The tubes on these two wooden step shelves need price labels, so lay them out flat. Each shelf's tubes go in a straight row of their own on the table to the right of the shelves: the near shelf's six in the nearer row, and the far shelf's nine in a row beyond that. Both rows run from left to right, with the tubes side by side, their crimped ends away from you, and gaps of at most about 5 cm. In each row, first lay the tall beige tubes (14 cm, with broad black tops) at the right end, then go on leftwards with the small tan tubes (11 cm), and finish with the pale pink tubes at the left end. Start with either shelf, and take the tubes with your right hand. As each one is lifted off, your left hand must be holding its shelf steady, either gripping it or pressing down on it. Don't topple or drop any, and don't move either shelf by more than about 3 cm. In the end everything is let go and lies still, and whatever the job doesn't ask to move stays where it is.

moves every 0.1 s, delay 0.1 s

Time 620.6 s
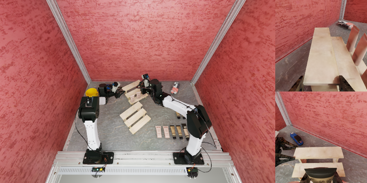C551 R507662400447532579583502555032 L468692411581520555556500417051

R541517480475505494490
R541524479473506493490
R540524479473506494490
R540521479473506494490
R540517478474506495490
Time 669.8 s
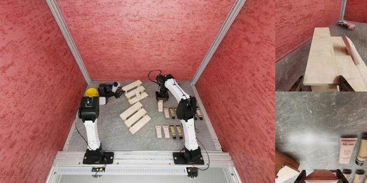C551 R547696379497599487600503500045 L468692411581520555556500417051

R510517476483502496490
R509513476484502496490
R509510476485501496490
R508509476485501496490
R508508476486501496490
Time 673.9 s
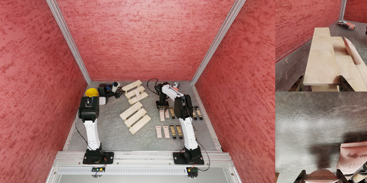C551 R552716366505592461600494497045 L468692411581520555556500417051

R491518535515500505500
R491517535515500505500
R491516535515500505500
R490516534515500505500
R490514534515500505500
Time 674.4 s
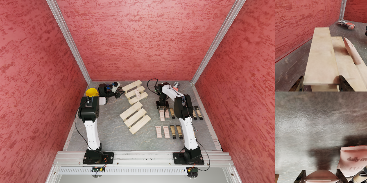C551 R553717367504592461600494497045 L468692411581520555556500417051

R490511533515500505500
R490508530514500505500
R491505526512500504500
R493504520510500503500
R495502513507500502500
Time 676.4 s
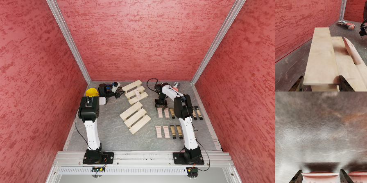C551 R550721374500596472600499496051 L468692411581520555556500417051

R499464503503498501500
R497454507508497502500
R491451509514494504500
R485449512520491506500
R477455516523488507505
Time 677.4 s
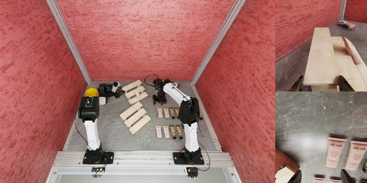C551 R541699375495600498599506513058 L468692411581520555556500417051

R458475537531486509500
R457476537531486509500
R456477539532486510500
R454477541532487510500
R454476543533487511500
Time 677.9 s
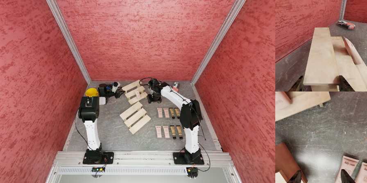C551 R527697381485596524595507531058 L468692411581520555556500417051

R453475545533487511500
R453474545534486512500
R454473545534487512500
R462472538528490510500
R465471536526491510500
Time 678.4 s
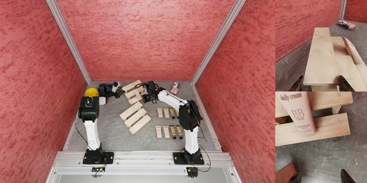C551 R516698389473586543589505545058 L468692411581520555556500417051

R467473534524492509500
R469479531522492508500
R471484526519493507500
R476488522515494506500
R478493520512495505500
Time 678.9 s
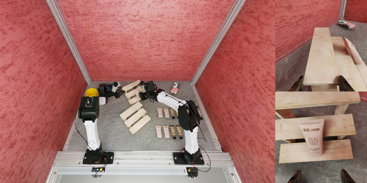C551 R509693396464574556585502553058 L468692411581520555556500417051

R480496518510496504500
R479498518509497504500
R478497518509497504500
R477493519510497504500
R478489519510497504500
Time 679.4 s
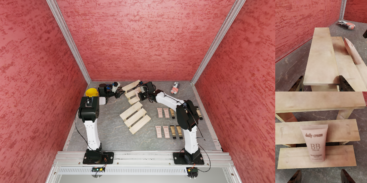C551 R507696397463574556584501554058 L468692411581520555556500417051

R480485519511497505500
R481482519510497505500
R483483517510498505500
R483484517509498505500
R484486515509498504500
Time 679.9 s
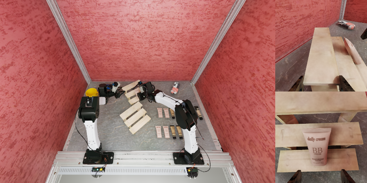C551 R506696398462573557584500555058 L468692411581520555556500417051

R485487515509498504500
R486488513508498504500
R490490510506499503500
R494492507504500503500
R497494504
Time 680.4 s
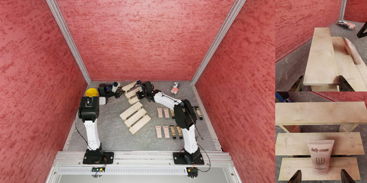C551 R502693402459568561583499556058 L468692411581520555556500417051

R499498502
hold
hold
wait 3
R497506504498500498500
R494511508496500497500
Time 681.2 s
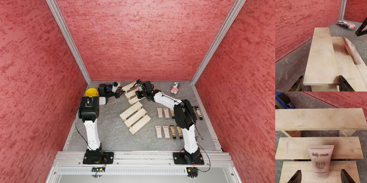C551 R501692403458566562583499556058 L468692411581520555556500417051

R492516511495500497500
R493523508494500496500
R496523504494500496500
R498520502495500497500
R500514500496500497500
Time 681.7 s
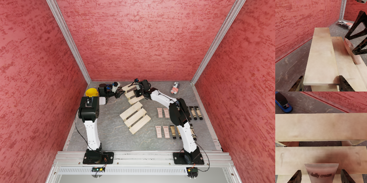C551 R497697408459568561583499556058 L468692411581520555556500417051

R501508499497500498500
R501505499
R502505498
R502506497
R503507497
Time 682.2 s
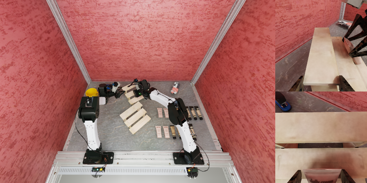C551 R496698409460569560583499556058 L468692411581520555556500417051

R503507497498500498490
R502506497498500499490
R502505498499500499478
R501504499499500499483
R501503499499500499490
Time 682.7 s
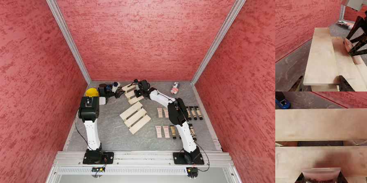C551 R497699409460570559583499556043 L468692411581520555556500417051

R501503499499500499490
R501503499499500500490
R501499499
R501495499
R502489498
R502483497
R501483498
R501483500
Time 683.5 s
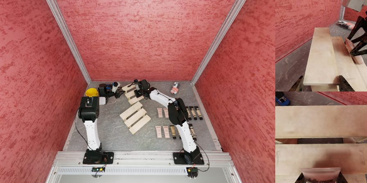C551 R497699408462572557583499556042 L468692411581520555556500417051

R500483501
R499482501502500502490
R499482501503500502490
R499482501503500502490
R499482502503500502490
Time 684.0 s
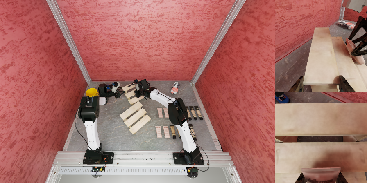C551 R498699407462573557583499556042 L468692411581520555556500417051

R499483502503500502490
R499483502503500502490
R499483502503500502490
R498484502503500502490
R498486502503500502490
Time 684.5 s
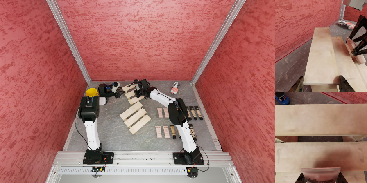C551 R498698407462573557583499556042 L468692411581520555556500417051

R499492502
R499498501
R499502501
R499503501
R499503501
R499503501
R499503501
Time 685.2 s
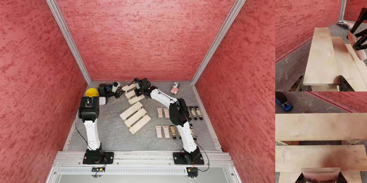C551 R497694408461571559583499556042 L468692411581520555556500417051

R500504500
R500504500
R500504500
R500505500
R500505499
R508502492496502499490
R515499484494503498490
R524502475487507496490
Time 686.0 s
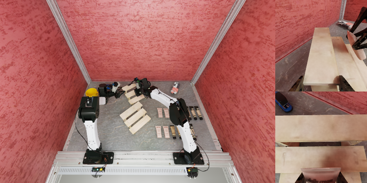C551 R497694408461570559583499556042 L468692411581520555556500417051

R533502468482510494490
R537503466479513494490
R540507464476514493490
R541511462474515492490
R542512462474516492490
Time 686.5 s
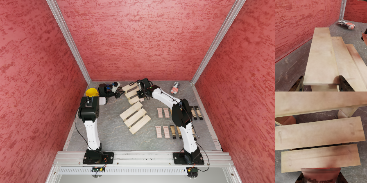C551 R506697396472585545589505546042 L468692411581520555556500417051

R544512464474516492490
R545513463473516491490
R544514463473516492490 L500500500500500500530
R542517461472516492490 L500500501500500500530
R541526459470516491490 L500496502502500500520
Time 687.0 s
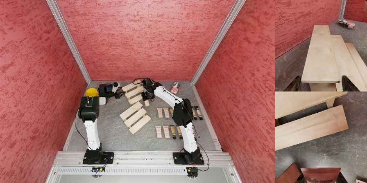C551 R518699388485595529596506529042 L468695410581523554556496418070

R539529457469516491490 L500482507508500500500
R537536458468515491490 L491473501510500500500
R536540458468515490490 L482470495510500500500
R528533465473511492490 L483471494509500500500
R523530469478509493490 L481465491509501500500
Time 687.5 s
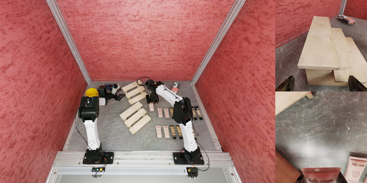C551 R529706380496600505599504511042 L466699408580525554558493419081

R518525473482507495490 L485462490509502500500
R517525475484506496490 L488463487508503500500
R518528474484506495490 L490467488507503499500
R518527476485505495490 L494473491506504499500
R515525479486504495490 L496475492505504499500
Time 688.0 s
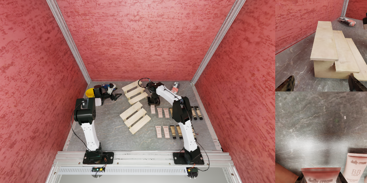C551 R533711376498600495600502504042 L459692406579523557559496419081

R512524481488503496490 L498475492505504499500
R511525481488502496490 L497471493505503499500
R512525481488502496490 L497469493506503499500
R512526480488502496490 L497469493506503499500
R512526480488502496490 L497471493506503499500
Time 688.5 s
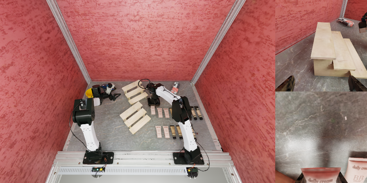C551 R533715376498600495600502504042 L457690404579523556558496419081

R512523480488502496490 L499475494505503500500
R512520481489502497490 L500477495505503500500
R512517481489502497490 L501479496505503499500
R512516480489502496490 L501478497506502499500
R512514482489502496490 L501477498506502499500
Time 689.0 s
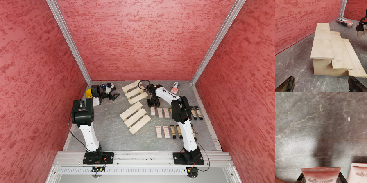C551 R533717376498600494600502504042 L457689403580524556558495419081

R512513481489502496490 L501477498506502499500
R511513482489502496490 L500479498506502499500
R509510484491501497490 L500486499504501499500
R505505489494501498490 L500493500
R502500494
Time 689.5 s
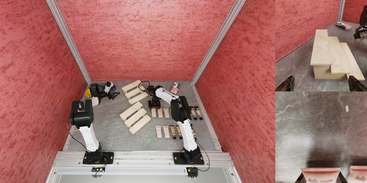C551 R536721372501599485600499502042 L457683403581520555557500418081

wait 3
R499499502 L500502500
R499499502 L500502500
R499499502
R499499502
R499499502
R499499502
R499499502
R499499502501500500514
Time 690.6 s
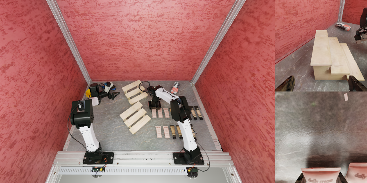C551 R536720371502599484600499502042 L457683403581520555557499418081

R499499502501500500508
R499487501501500500505
R500476501
R501464499502500500500
R502456497503499500500
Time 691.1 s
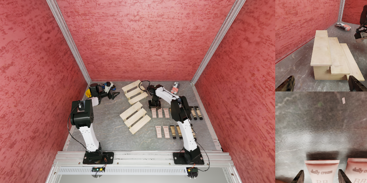C551 R535716372501599485600499501050 L457683403581520555557499418081

R510455487506499500509
R515450481510499501509
R522452475513499501514
R523458476516499501509
R524469477517499501513
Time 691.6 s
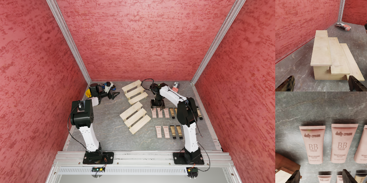C551 R542703363501599490600499501067 L457683403581520555557499418081

R524477478517499500509
R524479479518499500508
R524478480519499500500
R524477481519499501500
R524476481519499501500
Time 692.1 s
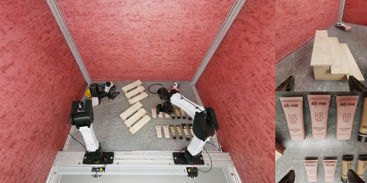C551 R553696350501600504600499501078 L457683403581520555557499418081

R523475481518499501500
R524475480517499500500
R523472481517499499500
R522469482516498499500
R517468487513498498500
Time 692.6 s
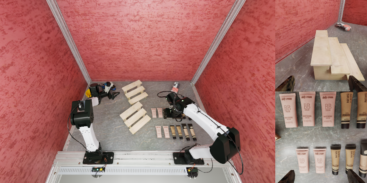C551 R561687341499598521600501500078 L457683403581520555557499418081

R513470491510498497500
R509481495506499497500
R504487500505498498500
R502491501505498499500
R501492502506498499500
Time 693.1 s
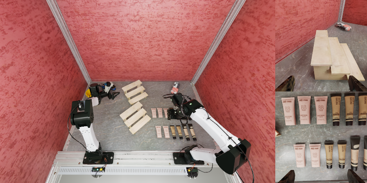C551 R564680338500597526600500500078 L457683403581520556557499418081

R501491503506498500500
R500491504506498500500
R500492504506498500500
R499495504504499500500
R499498504
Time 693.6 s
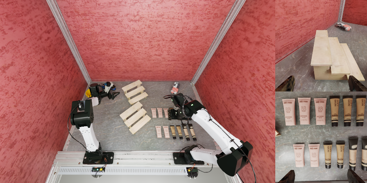C551 R565678337501595530600499501078 L457683403581520556557499418081

R499499503
R499500502
hold
hold
hold
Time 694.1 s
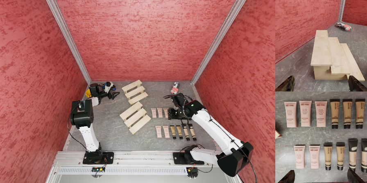C551 R565678338500595531600499501078 L457683403581520556557499418081

hold
hold
hold
hold
hold
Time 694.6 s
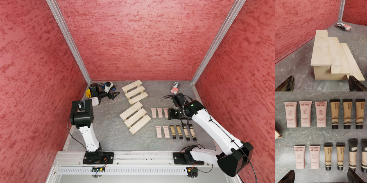C551 R565678338500595531600499501078 L457683403581520556557499418081

hold
hold
hold
hold
hold
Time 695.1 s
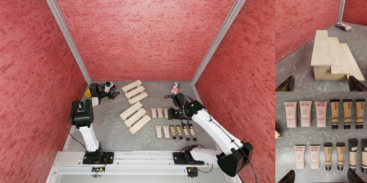C551 R565678338500595531600499501078 L457683403581520556557499418081

hold
hold
hold
hold
hold
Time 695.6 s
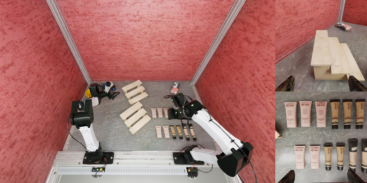C551 R565678338500595531600499501078 L457683403581520556557499418081

done
